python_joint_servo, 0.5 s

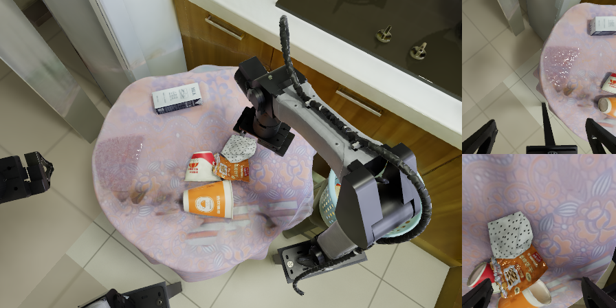R joints 15 98 78 -70 -2 60, 294 -167 112, -2 4 -100, -71 -70 -1, 89. L joints 13 78 97 -84 6 12, 276 294 300, 45 -1 -89, -1 -100 0, 93. Camera 41 -23 806, 33 -9 -94, -26 -97 0
right.servo_j([0.257, 1.706, 1.356, -1.228, -0.040, 1.045])
right.gripper.move(0.089)
left.servo_j([0.220, 1.358, 1.702, -1.464, 0.106, 0.201])
left.gripper.move(0.093)

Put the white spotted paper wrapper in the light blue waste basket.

right.servo_j([0.364, 1.881, 1.474, -1.179, -0.009, 1.143])
right.gripper.move(0.092)
